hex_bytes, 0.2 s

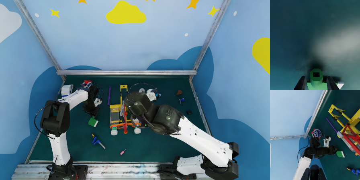R -26 495 343, -40 49 78, 36 86 -36, 12. L -295 847 445, -4 100 -9, 93 1 -36, 32. Camera 871, 0 78 63, 100 0 0

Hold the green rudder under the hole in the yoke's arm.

800800800800800800FE98067FF7FD800800800A39
